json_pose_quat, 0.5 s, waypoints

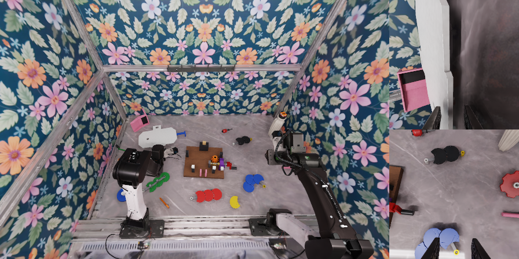R 267 -310 212, 57 0 -82, 2 -100 1, 34. L 441 282 26, 88 17 -45, -44 -9 -89, 26. Camera -119 62 883, 64 -1 -77, -1 -100 0
{"right": {"position": [0.267, -0.310, 0.212], "rotation": [0.001, 0.954, 0.009, 0.299], "gripper": 0.034}, "left": {"position": [0.441, 0.282, 0.026], "rotation": [0.402, -0.659, 0.541, -0.335], "gripper": 0.026}}

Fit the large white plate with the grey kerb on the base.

{"right": {"position": [0.270, -0.311, 0.210], "rotation": [0.001, 0.953, 0.004, 0.303], "gripper": 0.033}, "left": {"position": [0.455, 0.284, 0.025], "rotation": [0.402, -0.657, 0.541, -0.336]}}
